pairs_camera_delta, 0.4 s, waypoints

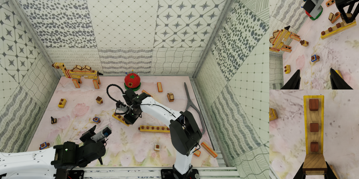R -37 190 839, -33 59 73, 53 -53 66, 31. L -188 213 720, 13 -38 91, 63 74 23, 52. Camera 869, 0 -63 -77

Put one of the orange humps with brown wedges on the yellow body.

R: position x=-3 y=-25 z=-42 rotation rx=-10.6 ry=+3.6 rz=+19.9 grip=-31 | L: position x=+63 y=+1 z=+8 rotation rx=+17.4 ry=+3.4 rz=+1.2 grip=-1
